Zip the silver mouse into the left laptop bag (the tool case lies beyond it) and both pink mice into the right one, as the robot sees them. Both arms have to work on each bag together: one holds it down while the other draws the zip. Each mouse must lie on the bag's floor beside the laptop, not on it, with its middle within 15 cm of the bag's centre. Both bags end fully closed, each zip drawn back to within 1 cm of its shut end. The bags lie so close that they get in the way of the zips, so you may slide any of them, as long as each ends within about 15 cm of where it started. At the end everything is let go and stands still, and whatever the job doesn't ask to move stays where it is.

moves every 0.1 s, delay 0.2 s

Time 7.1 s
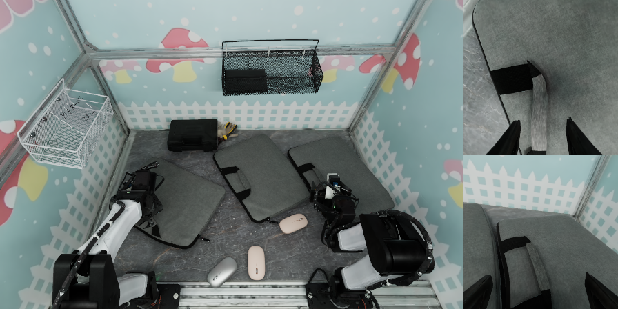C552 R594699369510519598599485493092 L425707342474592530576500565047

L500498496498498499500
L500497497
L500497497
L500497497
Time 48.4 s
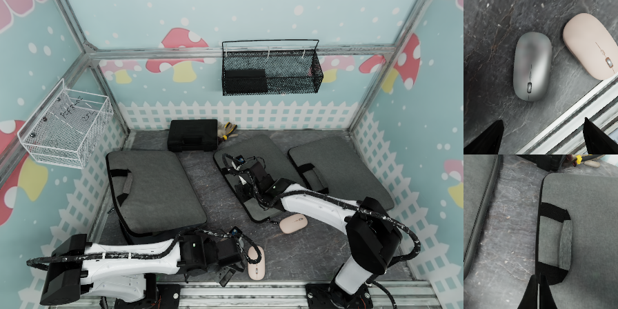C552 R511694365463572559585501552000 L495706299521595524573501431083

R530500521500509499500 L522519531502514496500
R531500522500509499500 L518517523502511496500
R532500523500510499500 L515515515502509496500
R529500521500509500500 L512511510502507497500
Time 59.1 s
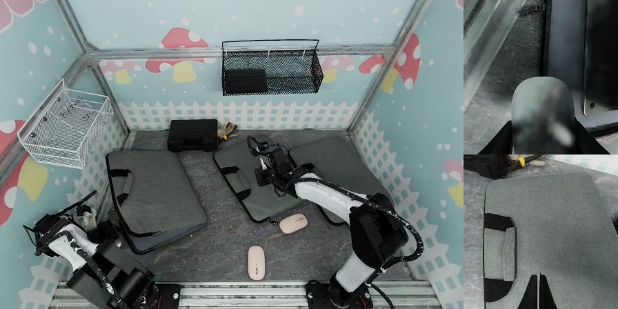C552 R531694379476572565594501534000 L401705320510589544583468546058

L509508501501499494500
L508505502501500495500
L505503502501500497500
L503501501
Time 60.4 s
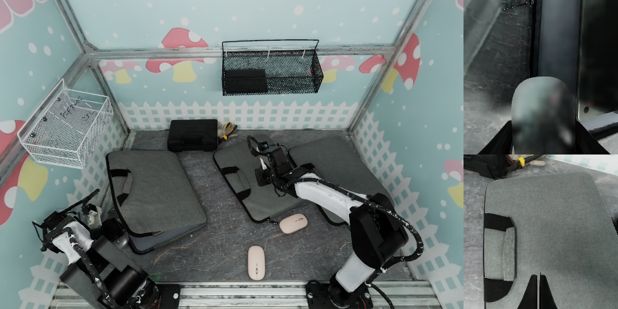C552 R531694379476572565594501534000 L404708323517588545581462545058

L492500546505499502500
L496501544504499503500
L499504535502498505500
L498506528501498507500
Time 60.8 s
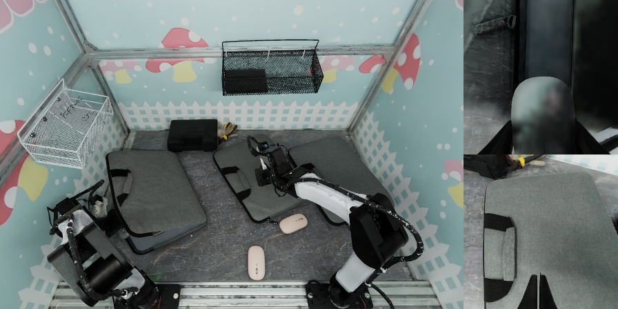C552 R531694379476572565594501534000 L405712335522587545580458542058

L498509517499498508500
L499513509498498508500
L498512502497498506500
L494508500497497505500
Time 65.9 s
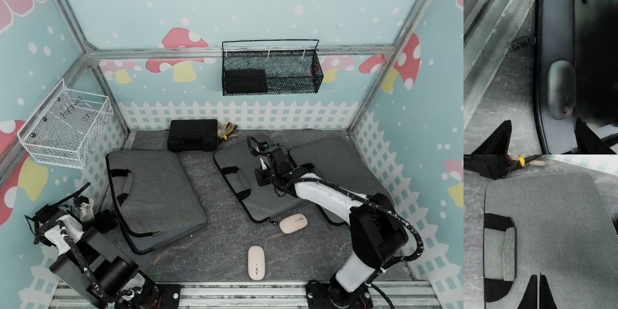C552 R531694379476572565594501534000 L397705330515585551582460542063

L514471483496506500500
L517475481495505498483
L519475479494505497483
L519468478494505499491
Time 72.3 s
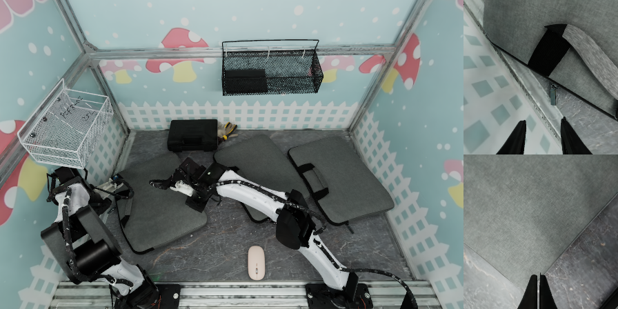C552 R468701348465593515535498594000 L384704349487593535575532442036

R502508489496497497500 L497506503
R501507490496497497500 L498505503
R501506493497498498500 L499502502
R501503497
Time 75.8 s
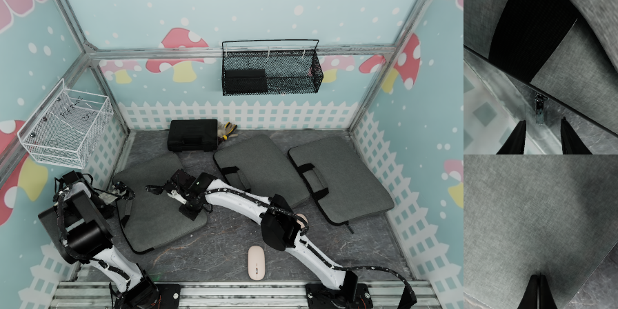C552 R463716346471595513547502588000 L382719347494598521579518441036

R514535492496501490500 L500504505499501499500
R515538491495501489500 L500503505
R516540490495501488500 L500503506
R516540491495501488500 L501503504
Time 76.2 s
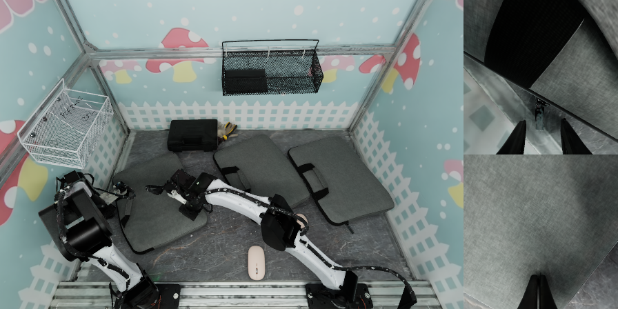C552 R463716346471595513547502588000 L382721347495598520579516441036

R515539491495501489500 L501502504
R515539491495501489500 L500501503
R515539492495501489500 L500500503
R515539491495501489500 L500500503
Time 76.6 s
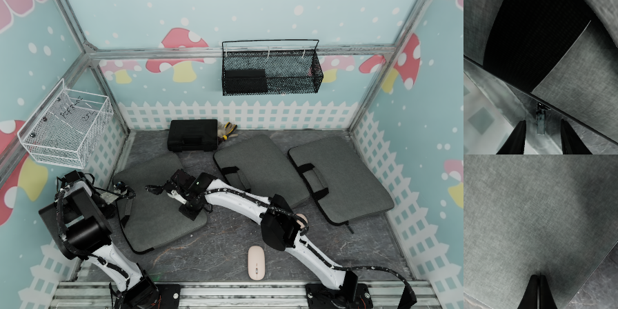C552 R463716346471595513547502588000 L382722348495598519579516441036

R515539491495501489500 L500500503
R515539491495501489500 L501500502
R515539491495501489500
R515539491495501489500
R515539491495501489500
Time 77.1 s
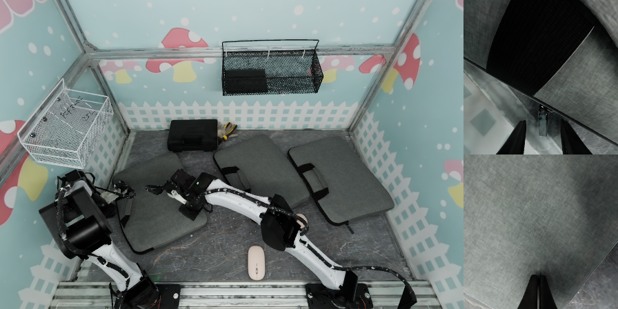C552 R463716346471595513547502588000 L382722349495598519579516441036

R515539491495501489500
R515539492495501489500 L500500500500500499475
R515539491495501489500 L500500500500500499475
R515539491495501489500 L500500500500500499487
R515539491495501489500
R515539491495501489500
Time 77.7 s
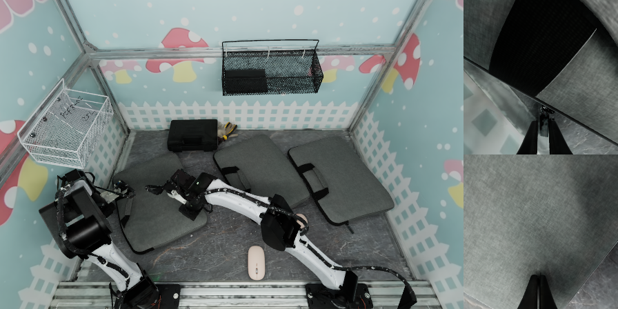C552 R463716346471595513547502588000 L382722349495598520579516441012

R515539491495501489500
R515539491495501489500 L501500499500500500489
R515539492495501489500 L501500500500500500489
R515539491495501489500 L501500500500500500492
R515539491495501489500 L500500500500500500492
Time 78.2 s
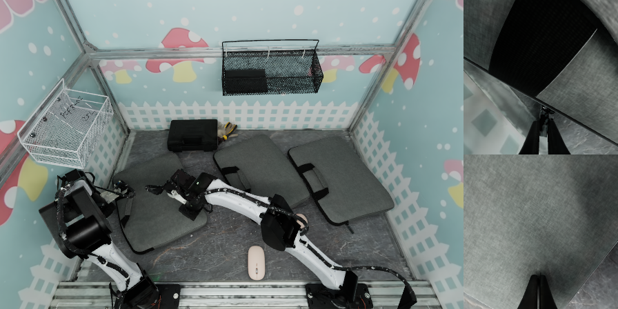C552 R463716346471595513547502588000 L382722349495598520579516441009

R515539492495501489500 L500500500500500500492
R515539491495501489500 L507509490495500497492
R515539491495501489500 L513518480490500494492
R515539491495501489500 L519520469487499492492
R515539491495501489500 L526521458483499490492
R515539491495501489500 L531521448481499489492
R515539491495501489500 L538522438479498488493
R515539492495501489500 L537522441480499488493
R515539491495501489500 L540520436479498488493
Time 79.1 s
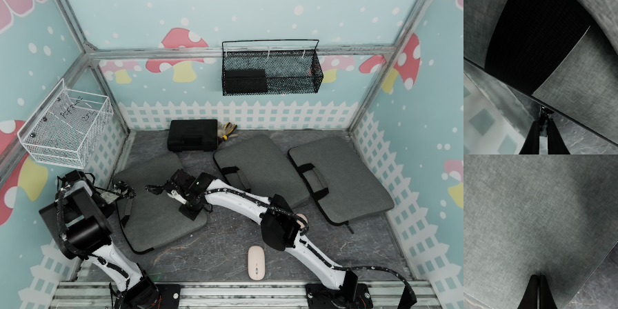C552 R463716346471595513547502588000 L383722347495598519579516441009

R515539491495501489500 L543519431478497488493
R515539491495501489500 L541519435478497488493
R515539492495501489500 L544518432477494487493
R515539491495501489500 L540518440478495487493
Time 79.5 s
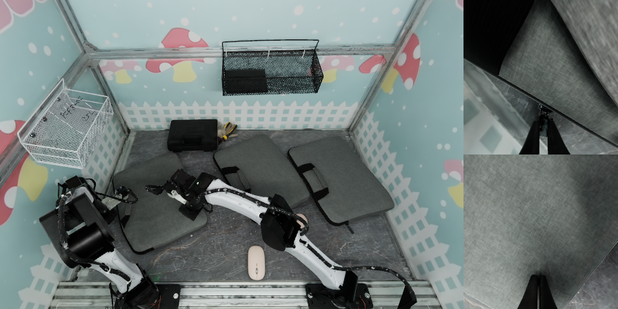C552 R463716346471595513547502588000 L386722341495598518581515443008

R515539491495501489500 L544517433477492487493
R515539491495501489500 L541517439478494487493
R515539491495501489500 L546516432477493486493
R515539492495501489500 L543516439478495486493
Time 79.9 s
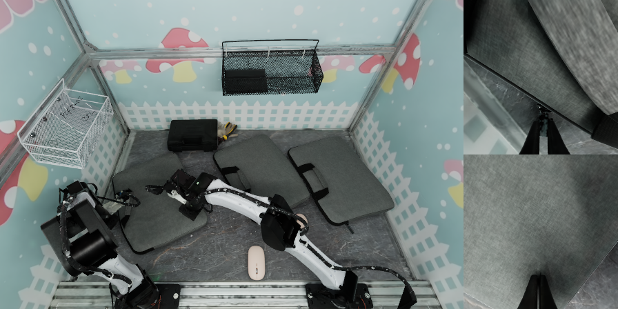C552 R463716346471595513547502588000 L389722335494599516584513448008

R515539492495501489500 L548516432477493486493
R515539491495501489500 L544516439478495486493
R514539491496501489500 L548515433477493485493
R515539492496501489500 L544515441478495485493
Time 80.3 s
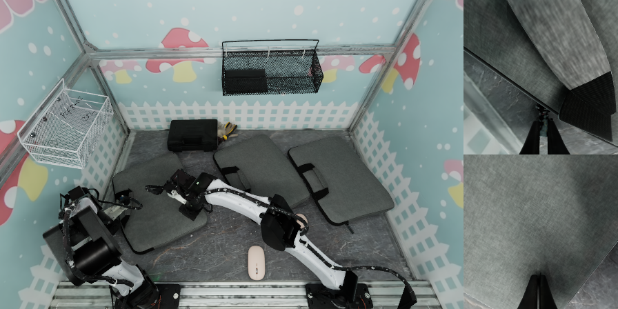C552 R463716346471595513547502588000 L392722329494599513588511453008

R515539492495501489500 L549514435478493485493
R515539491495501489500 L544514442479495485493
R515539491495501489500 L549513437478493485493
R515539491495501489500 L552512435478491485493
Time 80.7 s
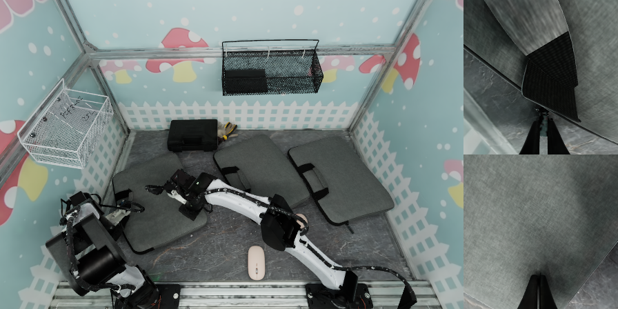C552 R463716346471595513547502588000 L396722323495599509591508459008

R515539492495501489500 L548513440480493485493
R514539491495501489500 L549512440480492485493
R514539491495501489500 L548511442480491486493
R515539492496501489500 L550511441481487487493
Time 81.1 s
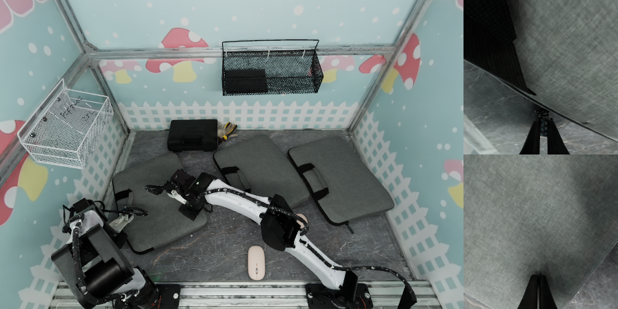C552 R463716346471595513547502588000 L401722315497600504594504466008

R515539492496501490500 L550510442482483487493
R515539492495501489500 L549509446483481487493
R516540491495501489500 L547509449484480488494
R516540491495501489500 L547509453486480488493
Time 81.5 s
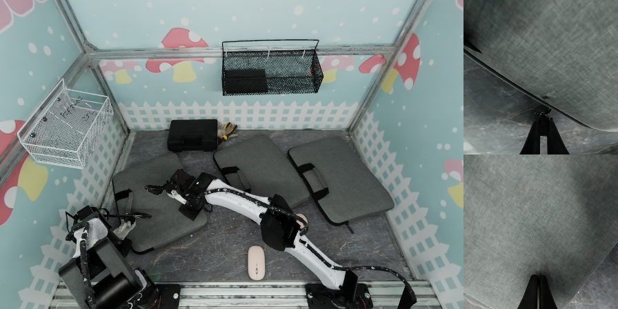C552 R463716346471595513547502588000 L408722307499600499598501478008

R515539491495501489500 L548509455487481488494
R516540490495501489500 L549508462487478489494
R516540491495501489500 L549508469486475490494
R516540491495501489500 L547507480487472491494
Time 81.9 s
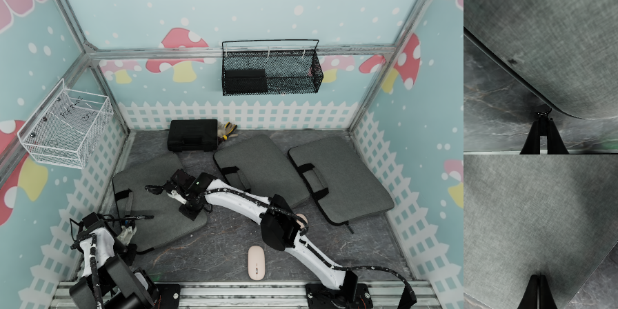C552 R463716346471595513547502588000 L414722302500600499600500496008

R516540491495501489500 L543506491489470492494
R516540491495501489500 L538505500494471493494
R516540491495501489500 L534505507498473494494
R516540490495501489500 L531505511501477495493
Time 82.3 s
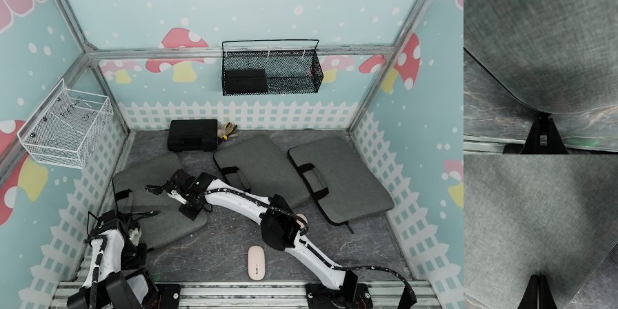C552 R463716346471595513547502588000 L422722299501600492599500514008

R516540491495501489500 L529505513503480496493
R516540491495501489500 L525505512504483496493
R516540490495501489500 L522505512505484497493
R516540491495501489500 L519505511505486497493
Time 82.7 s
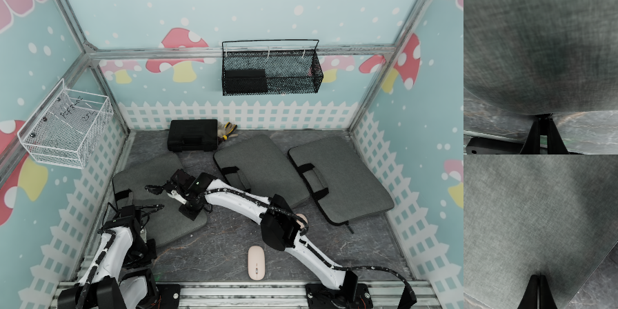C552 R463716346471595513547502588000 L431722301504599490594500533008

R516540491495501489500 L519505510505489498493
R516540491495501489500 L517505508504491497493
R516540491495501489500 L516505508503493497493
R516540491495501489500 L515505507503494497494
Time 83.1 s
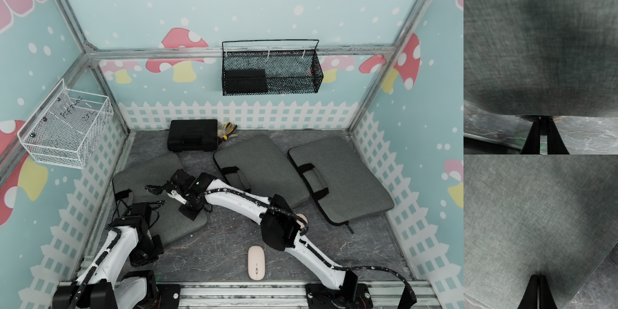C552 R463716346471595513547502588000 L435722304503600493591500542008

R516540490495501489500 L516505508503497497493
R516540490495501489500 L514505509504499496494
R515539489494501489500 L514505510504499496494
R515539489494500490500 L514504512504500496494
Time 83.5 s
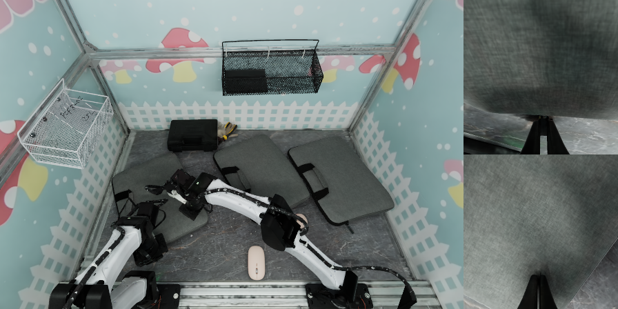C552 R463716347472595515548500588000 L438722305502600494588501547008

R514539489494500490500 L515504513504501496494
R513539489494500490500 L516504514504502495494
R513539488494500490500 L517504515505503495493
R513539488493500491500 L517504515506503494493
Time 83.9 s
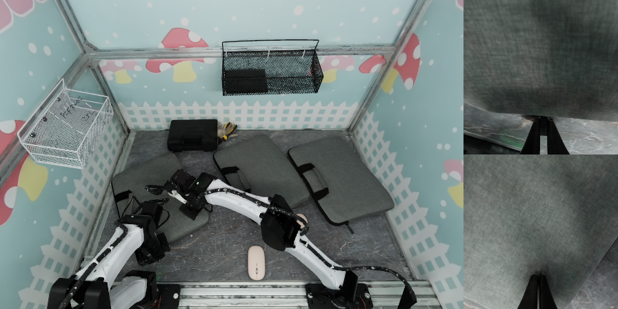C552 R463716347473595516548499588000 L439722305501600493587503549008

R512539488493500491500 L516504514506503494493
R512539487493500491500 L514504514507502493494
R512539486493500491500 L513504514507502494494
R512539486492500491500 L513504514507503494493
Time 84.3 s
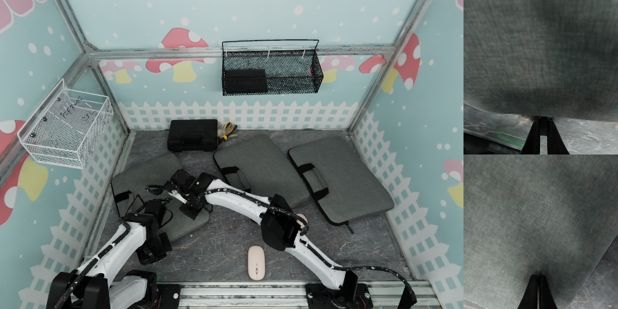C552 R464716348473595516548499587000 L440722305500600492587504548008

R512539486492500491500 L513504514506503494494
R512539486492499491500 L513504514507503493493
R512539486492499491500 L513504514507503493494
R511538486492499491500 L513504514507503493493
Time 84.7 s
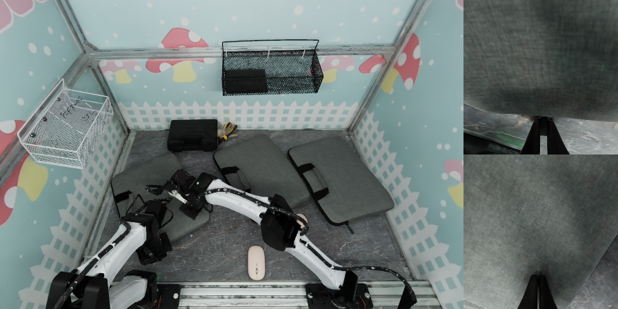C552 R464716348473595517549498587000 L440722305500600491587504548008

R507524491495500494500 L508503509504502496494
R503511496498500498500 L504501504502501498493
R500501499500500500500 L501500501501500500494
R501494499500500501500 L501500501501500500514
R502487498500500501500 L501500501501500500510
R503474498501501503500 L501499501501500500515
R504461499502501504500 L499497500501500501506
R517456503501504503514 L497492498503500501500
R528453508501506503512 L497486496504500501500
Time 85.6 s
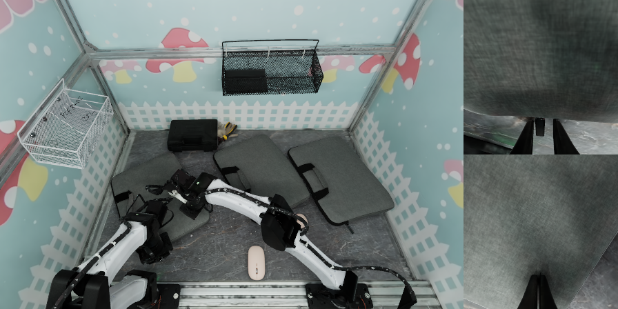C552 R464715348474595516549498587000 L441722306501600491587503548022

R526458508502506503508 L496486495504500501500
R532463513502507503514 L496483492500500502500
R534469516502508503514 L495481490497500503500
R537473515502508503508 L495478490496501503500
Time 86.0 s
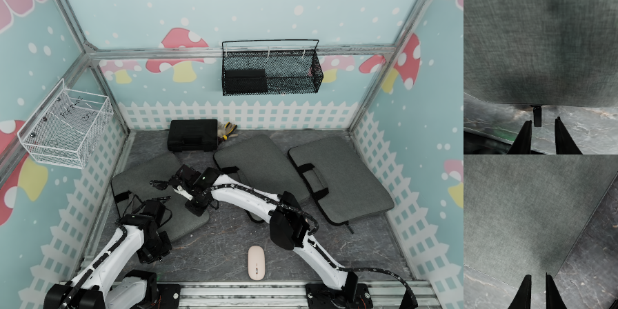C552 R471708347476596516551499586015 L441719306503600497588499548024

R537469517503509504515 L494473495502500505500
R536467518504508505515 L493470498506500507500
R533467517504508506508 L493470500509500508500
R523471513504506505500 L491478499507499508500
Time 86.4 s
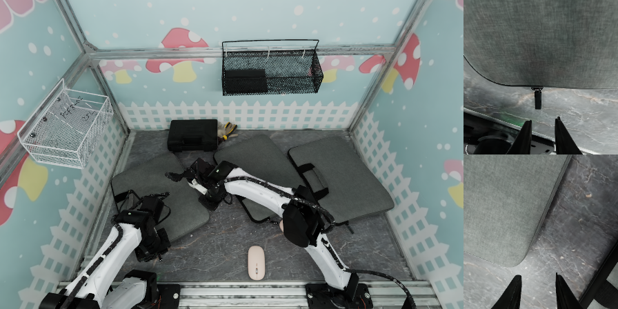C552 R485706350480597516558499581036 L442712307503600498588498548024

R519474511504505505515 L486485500505498509532
R516477509503504504515 L483489501504498509532
R518479508503503504508 L483489504504498508516
R517478509503503504500 L484489504504499507500
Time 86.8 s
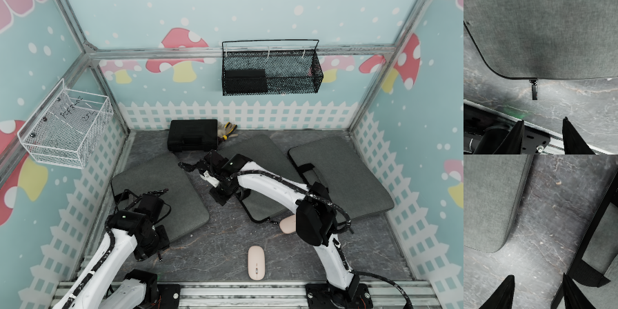C552 R493701354480596518563499578046 L442705308501600507588496547040

R515478508504503504500 L485491504504499507500
R510479506504502504500 L486492503504501507500
R509480505504501504500 L487493502503501507500
R508481505504501504500 L487492502503501506500
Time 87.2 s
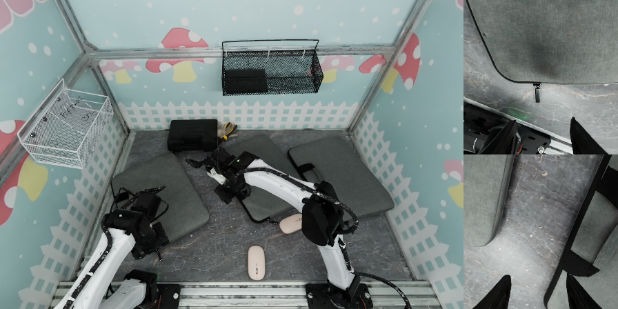C552 R499700356482597518566499575054 L440702310498599510587497549055

R509480506504502504500 L487492503503501506500
R508480507504501504500 L488493503504501506500
R506480506504501504500 L489495501503501506500
R504482504504500504500 L490496500502501505500
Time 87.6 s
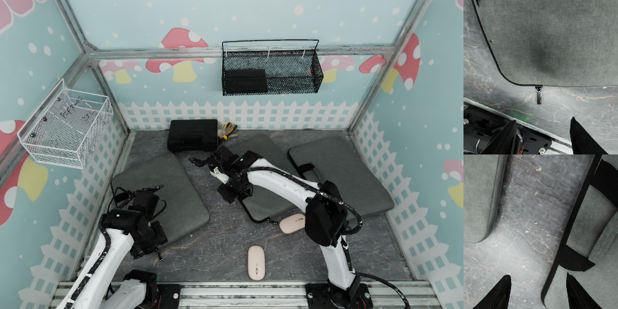C552 R501700356482597518567499574054 L439701310497599512587497549055

R502483503504500504500 L491497500502501505500
R501483503504500504500 L491497500502501505500
R500482504504499504500 L492497500502501505500
R500482504504499504500 L493497500501500504500
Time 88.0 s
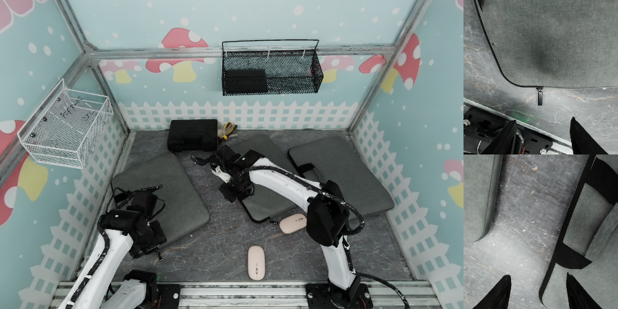C552 R502699356482597518568499573054 L438700311496599513588497548055

R500484503504500504500 L495498500500500503500
R500490503502500503500 L497499500
R499497501
R499503501
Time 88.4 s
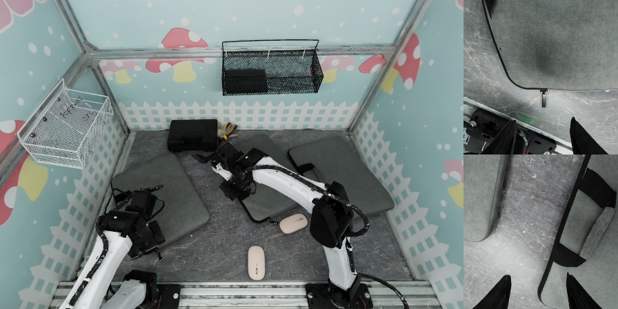C552 R502695357479595521568499573054 L436700311493599515588500548055

R499504500
R499504500
R499503500
R499503500
R500503500
R500503500
R500503500
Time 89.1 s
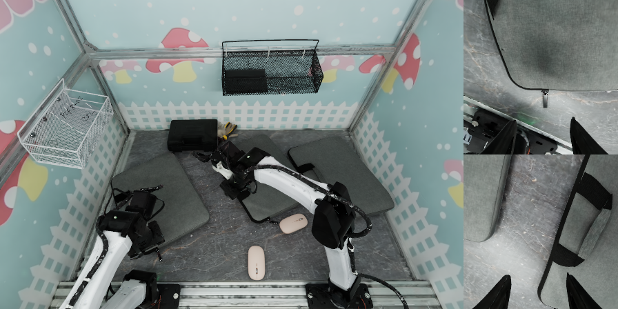C552 R502694357478595522568499573054 L436700311492599515588500548055

R500503500
R500503500
hold
hold
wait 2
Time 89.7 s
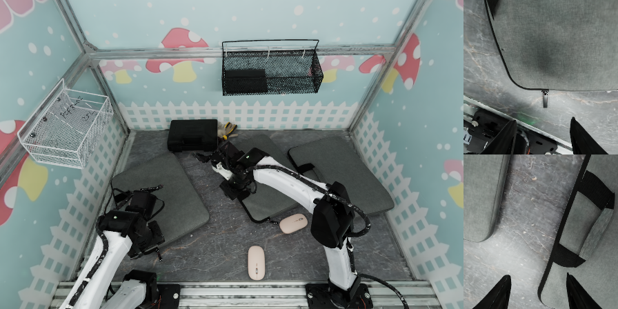C552 R502695357478595521568499573054 L436700311492599515588500548055

R512500505501502500500 L510500512504498501500
R523500510502503501500 L519499524507496501500
R534501513502505502500 L526498534510494502500
R529495510503504502500 L519497533510492502500
R527488510505503504500 L521497534511493502500
R528487510505503505500 L524498535510495503500
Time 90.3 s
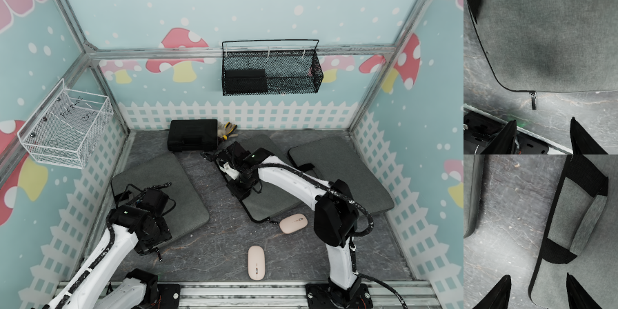C552 R510699360482596520571499570054 L442700315491598517589500546055

R536491509504504504500 L531497537510498503500
R540492511504505503500 L532498539510497503500
R541493512504505503500 L532498538511497503500
R538493511504504503500 L531497537511498503500
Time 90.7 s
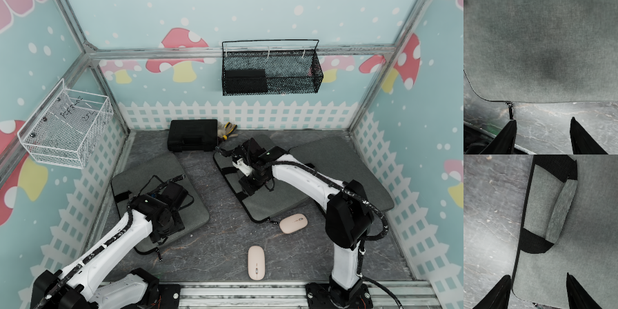C552 R521699364481596523576499566054 L450700324488597521589501546055

R537494510504504503500 L532498537510498504500
R538494510504504503500 L532498537510498504500
R537495509504504502500 L532499536510498504500
R538494510504504502496 L531499535510498504495
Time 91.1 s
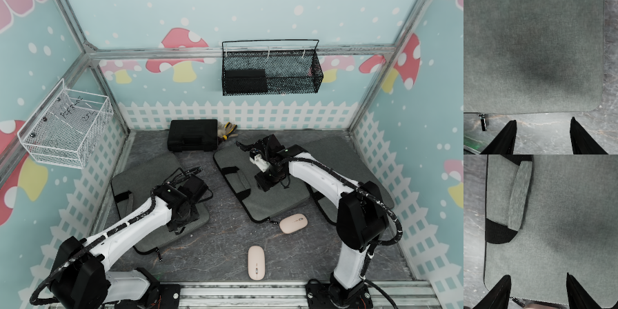C552 R536699368483595525581499559054 L461701334485595528589501545055

R538495510504504502500 L531499536510499504495
R537495510504504502500 L531499535509499504500
R537496509503504502500 L531499534509499504500
R537495509503504502500 L531500534509499505500
